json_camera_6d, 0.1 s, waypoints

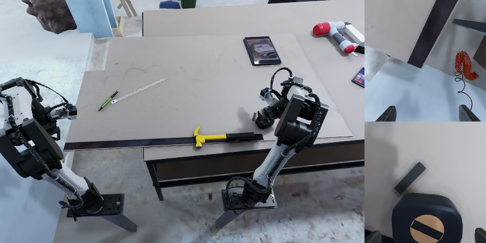R 402 -18 1001, -12 35 93, 91 -33 25, 93. L -498 40 837, 0 55 84, 50 72 -48, 64. Camera 888, 1 -54 -84
{"right": {"position": [0.402, -0.018, 1.001], "rotation": [-0.396, -0.875, 0.280, 0.910, -0.332, 0.247], "gripper": 0.093}, "left": {"position": [-0.498, 0.040, 0.837], "rotation": [0.867, -0.419, 0.270, 0.498, 0.724, -0.478], "gripper": 0.064}}

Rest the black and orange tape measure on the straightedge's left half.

{"right": {"position": [0.401, 0.000, 1.027], "rotation": [-0.383, -0.878, 0.287, 0.918, -0.327, 0.226], "gripper": 0.094}, "left": {"position": [-0.499, 0.039, 0.838], "rotation": [0.872, -0.408, 0.270, 0.489, 0.730, -0.478], "gripper": 0.064}}
